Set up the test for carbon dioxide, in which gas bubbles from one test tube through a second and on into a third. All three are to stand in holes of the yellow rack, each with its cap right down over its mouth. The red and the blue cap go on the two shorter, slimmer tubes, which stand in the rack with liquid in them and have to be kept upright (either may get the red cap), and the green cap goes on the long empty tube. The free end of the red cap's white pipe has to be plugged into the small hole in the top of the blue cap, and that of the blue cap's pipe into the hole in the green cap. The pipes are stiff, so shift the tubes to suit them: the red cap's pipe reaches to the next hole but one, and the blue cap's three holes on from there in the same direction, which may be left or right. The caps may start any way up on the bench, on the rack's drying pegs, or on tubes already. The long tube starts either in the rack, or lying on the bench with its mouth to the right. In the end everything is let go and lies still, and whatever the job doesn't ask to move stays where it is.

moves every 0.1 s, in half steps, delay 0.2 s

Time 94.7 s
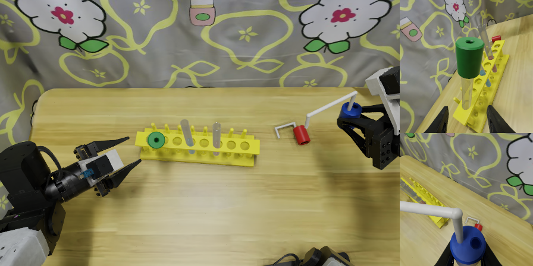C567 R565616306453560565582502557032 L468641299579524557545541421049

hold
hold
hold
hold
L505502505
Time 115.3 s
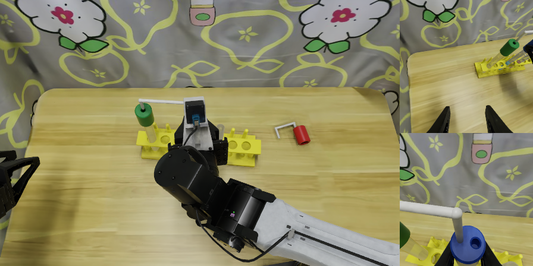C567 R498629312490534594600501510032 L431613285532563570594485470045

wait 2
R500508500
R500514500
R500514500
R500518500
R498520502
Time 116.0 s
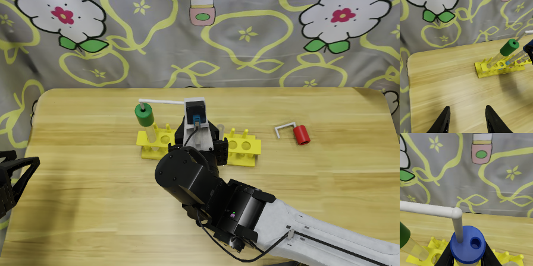C567 R498630312490533594599502510032 L431613285532563570594485470045

R498520502
R496520501
R498522502
R500522500
R500520500
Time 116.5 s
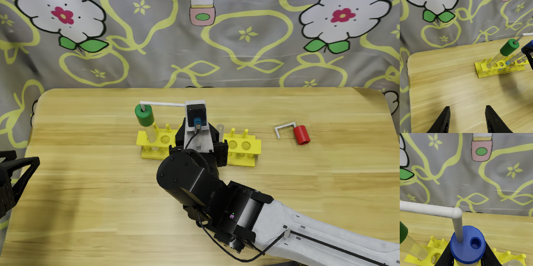C567 R498631312490533594599503510032 L431613285532563570594485470045

R500518500497500494490
R500512500
R500510500
R500508500
R500508500
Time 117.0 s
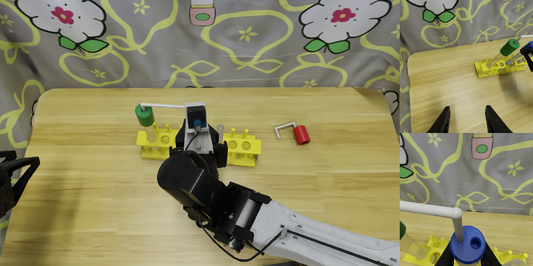C567 R498633312490533594599502510032 L431613285532563570594485470045

R500506500
hold
hold
hold
hold
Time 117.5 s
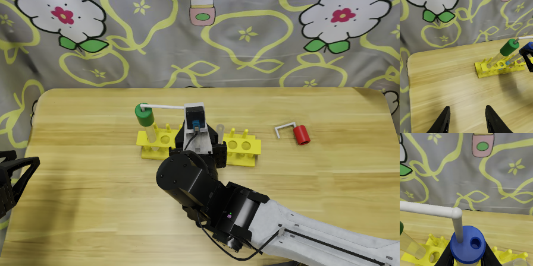C567 R498634312490533594599501510032 L431613285532563570594485470045

R502500500500500498518
R502500500500500498518
R500500500500500500516
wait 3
R501496490
R503492480
R506484458
R508474441
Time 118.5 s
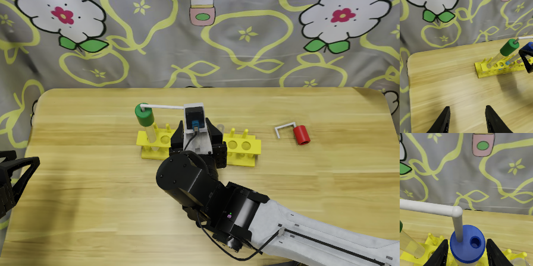C567 R498634311490534594599500510048 L431613285532563570594485470045

R512470437
R518474442502506502500
R522480455496508501500
R521478460492508501500
R525474467488508500513
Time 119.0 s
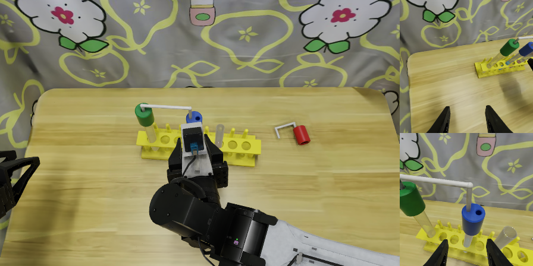C567 R498632300488535593599499513048 L431613285532563570594485470045

R529474467484506500513
R546478474478506497506
R561482478473504494500
R580492492465502493500
R590504504459500490500
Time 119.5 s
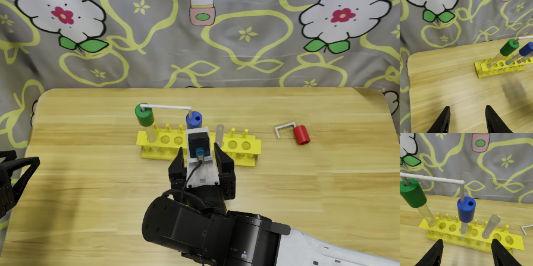C567 R501627295490543590599499511061 L431613285532563570594485470045

R574510506465500491500
R562518506463492489500
R557522512459490489500
R564524521457490490500
R562520520459488492500
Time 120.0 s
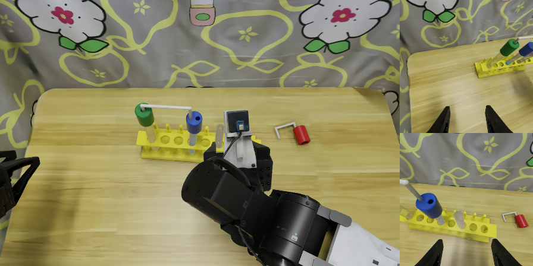C567 R517628298497560580600497507061 L431613285532563570594485470045

R554524517458482494500
R552526519456482494500
R547532522454480494500
R547536524454480494500
R530528514464480497500
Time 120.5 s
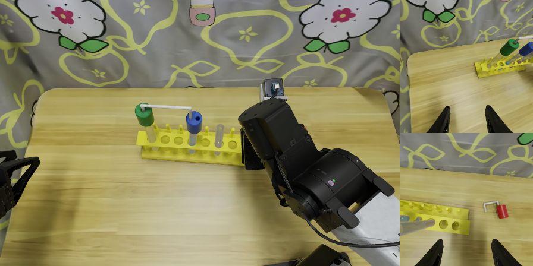C567 R534633306504579561600492504061 L431613285532563570594485470045

R531526512466482498500
R536526517466484498500
R534524519470486498500
R542532520466488498500
R544536520464488497500
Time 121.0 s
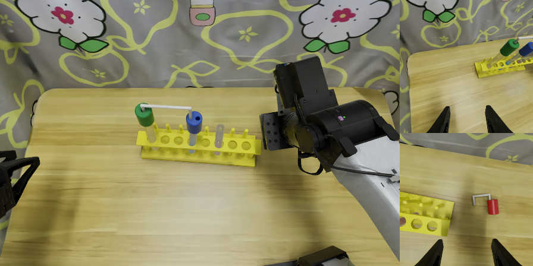C567 R545640311506591540599489510061 L431613285532563570594485470045

R538530519468490500500
R542536518466492498500
R541540513464490497500
R537536513468492498500
R533540506468494498500
